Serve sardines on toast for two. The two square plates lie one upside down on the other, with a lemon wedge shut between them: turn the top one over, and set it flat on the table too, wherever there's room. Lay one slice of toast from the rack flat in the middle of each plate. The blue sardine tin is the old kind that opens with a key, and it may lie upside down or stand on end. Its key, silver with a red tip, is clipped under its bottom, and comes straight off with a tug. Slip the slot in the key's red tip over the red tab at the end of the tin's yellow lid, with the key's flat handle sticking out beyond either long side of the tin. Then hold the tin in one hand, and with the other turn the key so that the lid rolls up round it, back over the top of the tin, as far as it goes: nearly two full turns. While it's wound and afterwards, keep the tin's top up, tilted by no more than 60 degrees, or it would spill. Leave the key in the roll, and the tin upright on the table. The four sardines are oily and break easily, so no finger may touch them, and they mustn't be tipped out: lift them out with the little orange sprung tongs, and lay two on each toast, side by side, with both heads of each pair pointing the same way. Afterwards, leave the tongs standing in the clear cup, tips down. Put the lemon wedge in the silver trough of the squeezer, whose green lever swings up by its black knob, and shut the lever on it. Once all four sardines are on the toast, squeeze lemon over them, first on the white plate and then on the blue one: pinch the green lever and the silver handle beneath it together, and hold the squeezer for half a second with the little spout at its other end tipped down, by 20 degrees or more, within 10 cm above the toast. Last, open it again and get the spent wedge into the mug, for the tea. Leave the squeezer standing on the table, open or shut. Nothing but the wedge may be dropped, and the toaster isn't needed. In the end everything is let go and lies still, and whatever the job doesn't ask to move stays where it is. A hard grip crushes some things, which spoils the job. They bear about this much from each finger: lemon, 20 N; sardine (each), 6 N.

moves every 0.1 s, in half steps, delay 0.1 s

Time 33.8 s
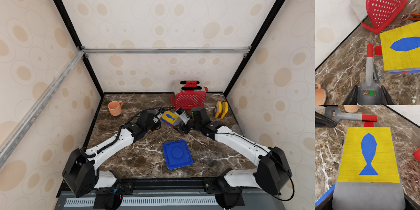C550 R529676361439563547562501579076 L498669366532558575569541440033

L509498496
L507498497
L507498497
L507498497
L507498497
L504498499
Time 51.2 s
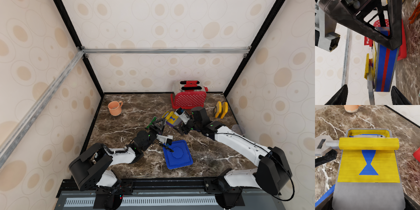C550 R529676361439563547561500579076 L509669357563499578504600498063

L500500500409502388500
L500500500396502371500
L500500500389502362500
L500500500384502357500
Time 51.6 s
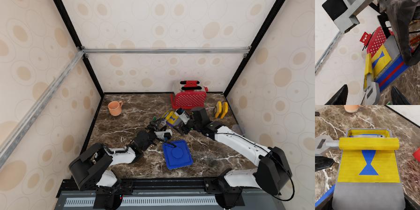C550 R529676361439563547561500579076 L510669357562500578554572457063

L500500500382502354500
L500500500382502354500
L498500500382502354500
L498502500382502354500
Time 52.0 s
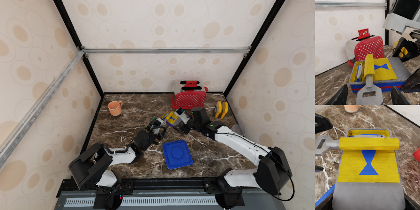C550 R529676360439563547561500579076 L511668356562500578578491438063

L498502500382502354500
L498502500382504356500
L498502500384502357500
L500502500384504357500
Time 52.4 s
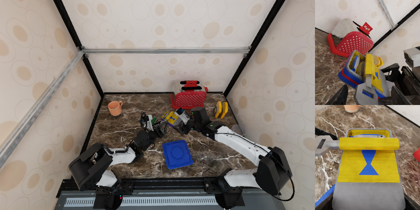C550 R529676360439563547561500579076 L511667356563501578542416466063

L500502498415502397460
L500502500449502436460
L500502500475500469460
L498502500488500486476
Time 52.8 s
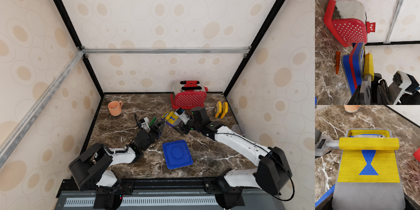C550 R528676360439563547561500579076 L510666357563500578502400499013

L500502500495500495487
hold
hold
hold
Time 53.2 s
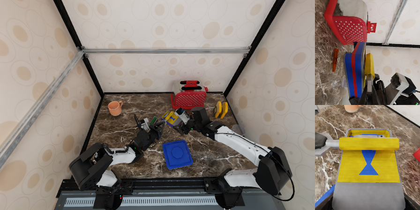C550 R528676360439563547561500579076 L510666357563500578499400502005

hold
L498500500503500505496
hold
L500500498
L503500496533498543496
L503500496564496583496
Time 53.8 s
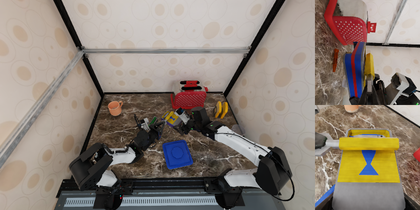C550 R528676360439563547561500579076 L510666357563500578503400499005

L505500495591496614496
L510498492604496631496
L512498490610498640496
L514496488614498645496
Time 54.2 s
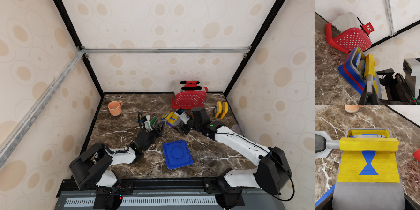C550 R529676360439563547561501579076 L511667356561501579553426459005

L514496488615498647496
L514498488617496650496
L514498488618496652496
L514498490620496652496
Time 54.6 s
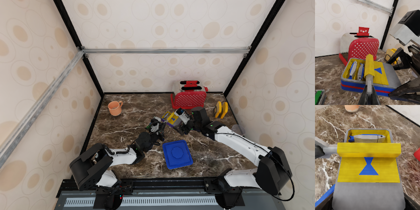C550 R528676360438563547561501579076 L513668354561500579579504439005

L514496490620498652496
L514498490622498655496
L516498489622498655496
L517500487624498655496
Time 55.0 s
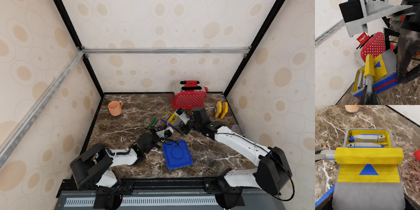C550 R528676360438563547561501579076 L514668353562500579548579463005

L514500490592498617496
L509498496559500576496
L507496497533500541496
L506496499517500519496
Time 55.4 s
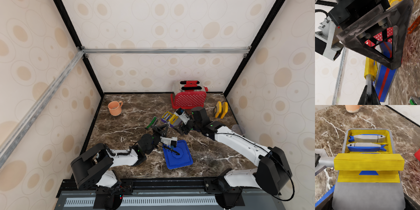C550 R528676360438563547561501579076 L515668353562500578505600496005

L504496499508500510496
L504498499505500505496
L504498499
L504498499
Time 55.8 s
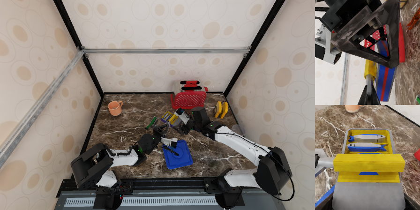C550 R528676360438563547561501579076 L515668353562500578500600500005

L504498499
hold
hold
hold
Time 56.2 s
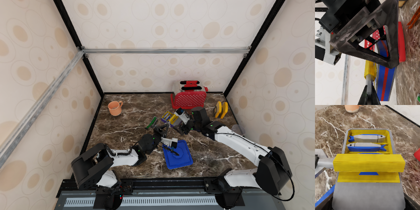C550 R528676360438563547561501579076 L515668353562500579500600500005

hold
L500498500498502498540
L500498500498502498540
L500498500498502498540
L500500498498502498521
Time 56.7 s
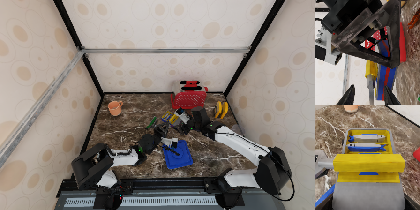C550 R529676361439563548562500579076 L515668353562500579500600501049

L498500498498502498514
L498500500
hold
hold
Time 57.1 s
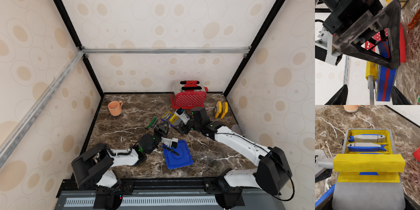C550 R529676361439563548562500579076 L516668353563499578500600500063

hold
L498502500467500459500
L498502500435500421500
L498502500409502388500
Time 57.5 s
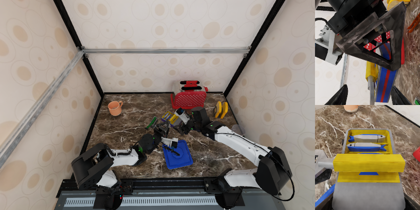C550 R529676361439563548562500579076 L516668352563499578514598489063

L496502499396502371500
L496502501389502362500
L498502500384502359500
L498504500382502356500
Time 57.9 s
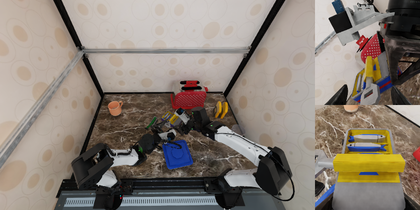C550 R529676361439563548562500579076 L517667352562499578566555448063

L498506500382502356500
L496506501382502356500
L496506501382502356500
L496506501382502356500
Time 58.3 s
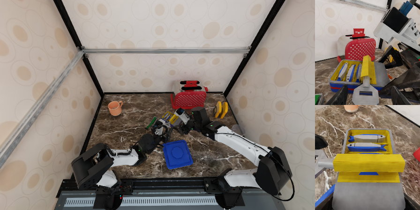C550 R529676360439563547561500579076 L517666351563500578574469440063

L496506501382502356500
L496508501382502358500
L496508501382502358500
L496508501413502399460
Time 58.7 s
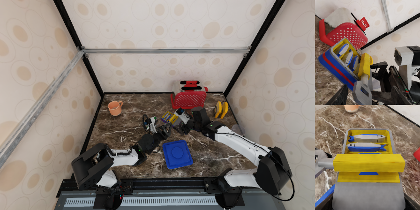C550 R529676360439563547561500579076 L517665352563499578526406478063

L496508501446500439460
L496508501473500473460
L498508500486498489476
L498508500492498497487
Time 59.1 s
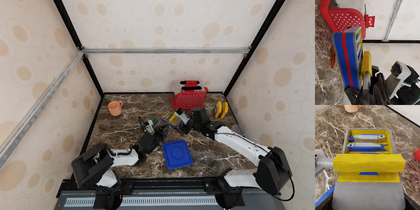C550 R528675361438563547561501579076 L517666352563501577500400501005

hold
L495500503
L496500501
L496502501503498505496
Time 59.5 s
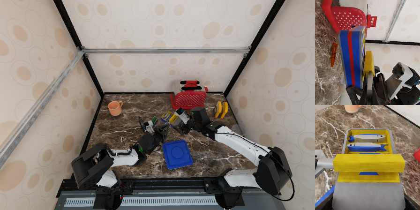C550 R528676360438563547561501579076 L517666352563501577499400502005

L498500502503498505496
L496500501503498505496
hold
L500500498532498538496
L503500496558496572496
L505500495581496600496
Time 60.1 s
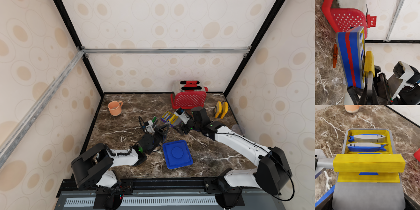C550 R528676360438563547561501579076 L517666351563501577511401493005

L507498495594496617496
L509498494601496624496
L509496494605496627496
L511494494606496629496
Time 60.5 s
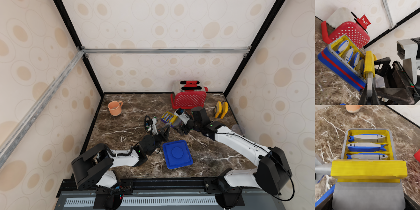C550 R528675360438563547560500580076 L518668350563503578560434454005

R504502503 L513492494608498630496
R504502503 L515490495608498630496
R503502505 L518490493608500630496
R503502505 L518492493608500630496
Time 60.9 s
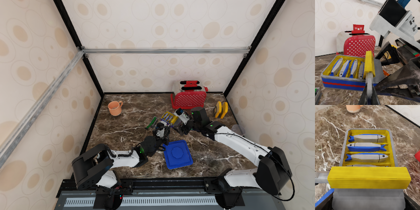C550 R528675360438563547560501580076 L519668349561503579579507439005

R504502503 L518494493608502630496
R504502503 L517494495580502594496
R504502503 L513494496550504558496
R504502503 L511494498527504527496
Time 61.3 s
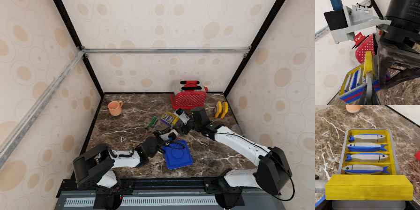C550 R528675360438563547561501580076 L519669349561502579558567454005

L511494498516504513496
L511494498509504506496
L511494498508504501496
L509494498506504499496
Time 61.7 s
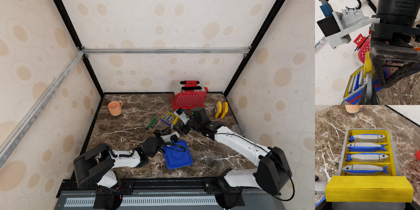C550 R528675360438563547561502579076 L520669349561502580554572457005

L509494498
L507492495
L507492495
L505492495
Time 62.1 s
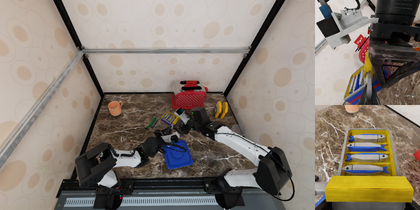C550 R528675360438563547561501579076 L520669349561501580554573458004

L505492495
L505492495
L505492497
L505494497
L505494497
L505494497
L505494497
L505494497
L505494497
L505494497500502498518
L505494497500502498518
L502496498500500498514
R489494496 L488514510493492503500
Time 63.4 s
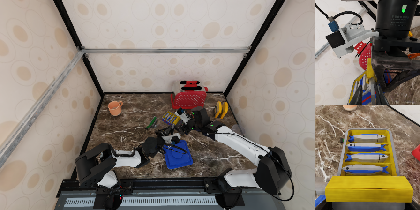C550 R530677361441565548563500578076 L523665347566495575554573458021

R487490496503496505490 L483526515491488506500
R486488497503498507490 L483528515491488506500
R488490498503498505490 L472530499490488508500
R490490498503498505490 L461528483491488506500
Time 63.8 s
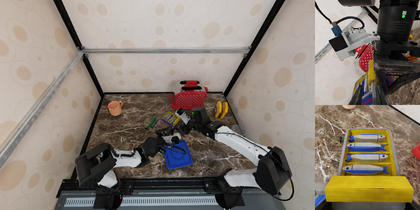C550 R530677361441565548562500578076 L522666347564497576554573458021

R492490501 L448524462491490504500
R496492501 L444520449493494505500
R496494499 L455522457493496505500
R496496499 L465526471493496505500
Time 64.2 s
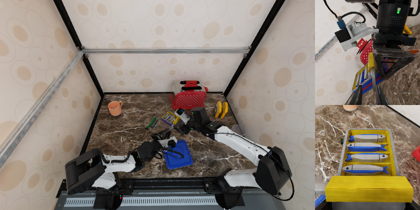C550 R529676361440564548562499578076 L515665340563497578555573459021

R519504495500504502490 L463554491478490510500
R542510491500510502490 L452582505463486515500
R589528478500518502490 L440590517447480511506
R628536469500526502490 L432596526438476507506
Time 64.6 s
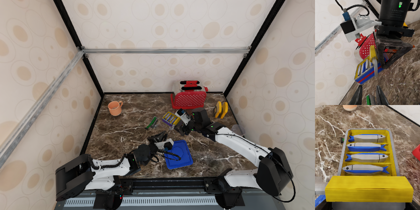C550 R533679359441564549564500577076 L510669339560506580555569453024

R650542460500530502490 L429600534430472503500
R648546458498528502490 L433592534427472499500
R641550453498524502490 L439580532428474493507
R638558448494522501490 L442576526429476489507
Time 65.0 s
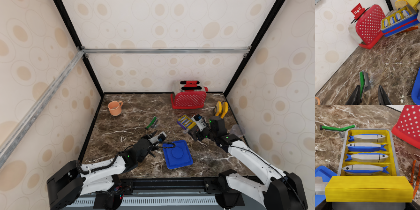C550 R559684355451561562579501561076 L499678346547530583565552444030

R636562446493520503490 L443576520429476487500
R632562445493518503490 L446574518429476487500
R632560447496516501490 L446572518427476487511
R628558446498514500490 L446576518427478489511
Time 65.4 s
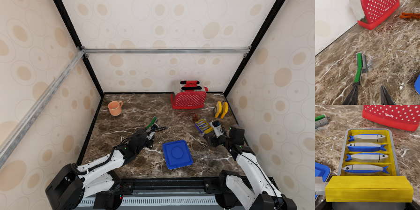C550 R587692350467561572591502541076 L489685352538551577577530443038

R628562446498514498490 L449570523432478485506
R626572448499514496490 L452562528438478484500
R589578459499504496490 L466564530448480486500
R555576476505496493490 L474566532457482492500
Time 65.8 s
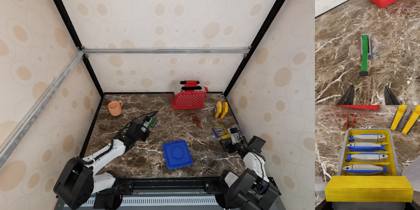C550 R614703343484564575598499521076 L480692360531569566586509450044

R510566490507486495490 L493562517470492495500
R489560494508486501490 L504552509480498498500
R477544492505490507490 L508530499488500498500
R472534489502492513490 L508514501494500497500
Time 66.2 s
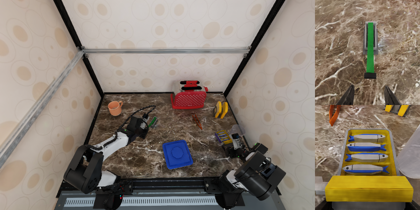C550 R616713341484565575597496525076 L479700362529577557588503453044

R474518489502494513490 L506504503
R475512491499494514490 L505502505
R474510489499496514490 L506504503
R472510487499496516490 L506504503
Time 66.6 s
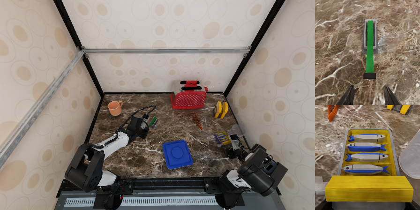C550 R616714342484564575597494525076 L480700362529576558588502453044

R472510487497496516490 L504504503
R470510486497496518490 L502504502
R472510487497496516490
R476510487496496513490
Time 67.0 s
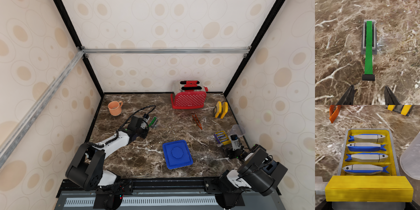C550 R615714341481563575596497526076 L480700363530577557588501453044

R483508491496498509490
R493504495
hold
hold
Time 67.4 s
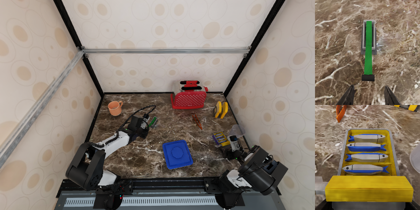C550 R613715340478563574596502527076 L480700363530577557588501453044

hold
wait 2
R502504502
R504510503
R504516503
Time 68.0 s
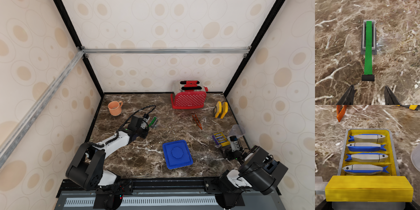C550 R612716340477564574596503527076 L480700363530577557588501453044

R504514503
R506506503503500494490
R506502503503500494490
R506500501
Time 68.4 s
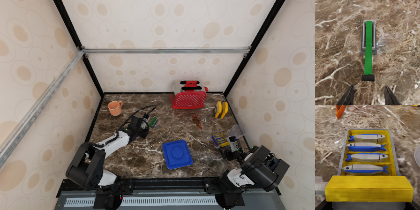C550 R612718340477563574596503528076 L480700363530577557588501453044

R504500501
R504500501
hold
hold
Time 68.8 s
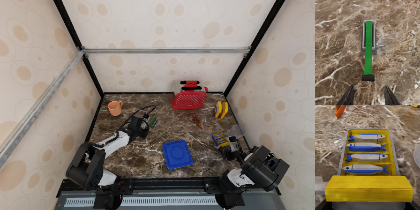C550 R613718340477563574596502528076 L480700363530577557588501453044

hold
hold
hold
hold
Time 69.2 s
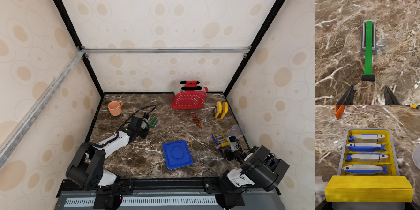C550 R613718340478563575596501528076 L480700363530577557588501453044

L503508507500500500492
L506514513500500500492
L507518516500498500495
L507514516
L507508516
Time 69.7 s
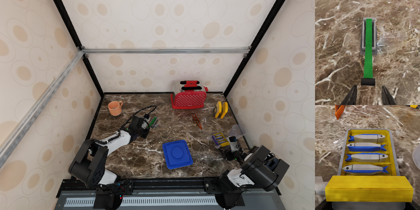C550 R613718340478563575596501528076 L481704364529578556588500453036

L505506517
L505506517
L503506515
L502504511
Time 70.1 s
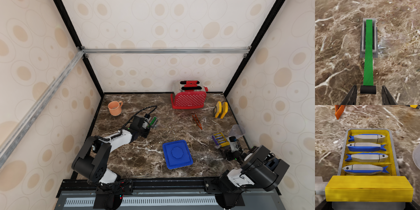C550 R613718340478563575596501528076 L482705366530577556588500453036

L501500508
L501500506
hold
hold
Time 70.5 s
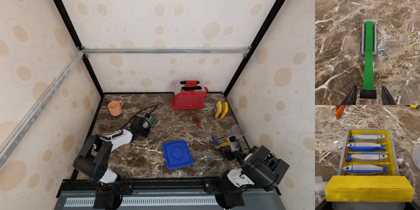C550 R613718340478563575596501528076 L482706367530577557588500453036

hold
hold
L498500502500498500477
L498500500500498500477
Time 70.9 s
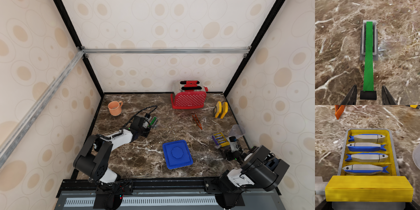C550 R613718340478563575596501528076 L482706367530577557588500453026

L498500500500498500488
L500500500500500500493
L498500500500500500493
L498500500500500500493
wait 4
R500500500500500500514 L500488498496500501490
